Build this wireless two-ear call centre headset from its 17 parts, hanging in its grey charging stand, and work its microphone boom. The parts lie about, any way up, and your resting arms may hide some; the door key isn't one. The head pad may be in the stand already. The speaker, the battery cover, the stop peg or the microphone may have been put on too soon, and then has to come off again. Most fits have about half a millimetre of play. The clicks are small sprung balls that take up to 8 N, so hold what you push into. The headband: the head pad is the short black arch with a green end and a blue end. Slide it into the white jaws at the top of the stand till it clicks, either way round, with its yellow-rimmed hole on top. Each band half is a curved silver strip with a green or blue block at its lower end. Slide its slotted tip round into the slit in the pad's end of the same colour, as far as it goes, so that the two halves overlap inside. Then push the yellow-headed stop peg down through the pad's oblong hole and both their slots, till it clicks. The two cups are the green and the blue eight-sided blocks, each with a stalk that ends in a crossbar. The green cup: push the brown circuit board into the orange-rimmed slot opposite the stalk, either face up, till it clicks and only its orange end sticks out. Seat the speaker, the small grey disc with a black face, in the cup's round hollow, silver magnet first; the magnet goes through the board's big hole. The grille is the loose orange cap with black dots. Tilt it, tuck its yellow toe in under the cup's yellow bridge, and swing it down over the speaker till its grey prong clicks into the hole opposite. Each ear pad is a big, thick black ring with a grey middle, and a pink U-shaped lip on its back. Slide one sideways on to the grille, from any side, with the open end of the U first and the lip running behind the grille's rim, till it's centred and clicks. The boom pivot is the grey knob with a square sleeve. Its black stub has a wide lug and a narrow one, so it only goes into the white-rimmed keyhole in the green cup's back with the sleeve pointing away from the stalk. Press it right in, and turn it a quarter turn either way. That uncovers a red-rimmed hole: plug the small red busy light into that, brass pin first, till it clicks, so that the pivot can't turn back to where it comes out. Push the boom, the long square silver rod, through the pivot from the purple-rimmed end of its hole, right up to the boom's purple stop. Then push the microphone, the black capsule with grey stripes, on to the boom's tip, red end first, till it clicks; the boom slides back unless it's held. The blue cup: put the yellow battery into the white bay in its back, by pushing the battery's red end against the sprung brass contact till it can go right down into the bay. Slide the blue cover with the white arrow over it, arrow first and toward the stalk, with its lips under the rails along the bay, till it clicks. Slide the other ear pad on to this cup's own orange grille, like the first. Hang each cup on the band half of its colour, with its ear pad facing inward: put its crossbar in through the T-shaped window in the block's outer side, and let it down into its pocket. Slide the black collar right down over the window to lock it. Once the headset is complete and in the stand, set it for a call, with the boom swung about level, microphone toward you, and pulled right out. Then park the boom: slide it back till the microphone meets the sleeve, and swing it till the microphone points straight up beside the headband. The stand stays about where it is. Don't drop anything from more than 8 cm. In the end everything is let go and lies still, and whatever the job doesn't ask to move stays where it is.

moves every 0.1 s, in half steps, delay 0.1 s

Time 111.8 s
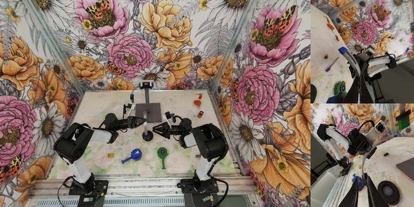C550 R504682355400497506504552586020 L487671363597494522504410457005

R568424587463512512500 L510470538545404508495
R569426588462512513500 L524466540547400516495
R569430588460512511500 L523476551542394523495
R569436591458514511500 L519486572534392532495
R571446597455514511500 L521482586530392537495
